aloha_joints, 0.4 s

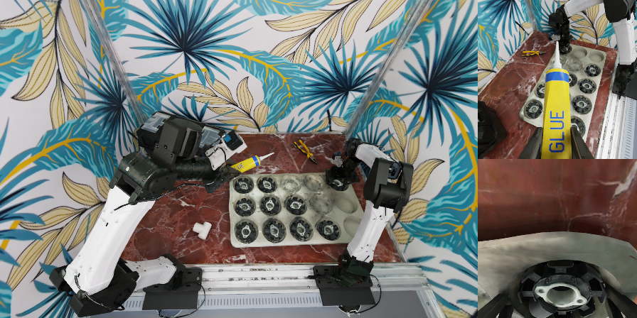R joints -15 122 92 -60 -1 -16, 388 -404 25, -2 2 -100, 2 -100 -2, 91. L joints -36 69 103 -71 22 21, 195 86 415, 37 -74 -56, -91 -41 -7, 28. Camera -123 87 862, 62 -2 -79, -2 -100 2
[-0.628, 1.209, 1.804, -1.231, 0.384, 0.369, 0.30, -0.259, 2.132, 1.608, -1.049, -0.013, -0.277, 0.99]

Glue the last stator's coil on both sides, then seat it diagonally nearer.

[-0.628, 1.209, 1.804, -1.231, 0.384, 0.369, 0.27, -0.259, 2.133, 1.609, -1.042, -0.002, -0.270, 0.72]
